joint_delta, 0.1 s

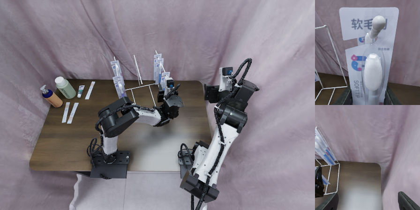R joints -30 44 61 -48 -32 -17, 244 -267 336, 90 9 -43, 10 -99 0, 79. L joints -61 106 52 48 -73 0, 340 -50 212, 98 21 -3, 20 -98 -8, 41. Camera -183 -11 907, 50 -1 -87, 0 -100 1

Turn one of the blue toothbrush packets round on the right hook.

R500500500500500500501 L502498497506506502529
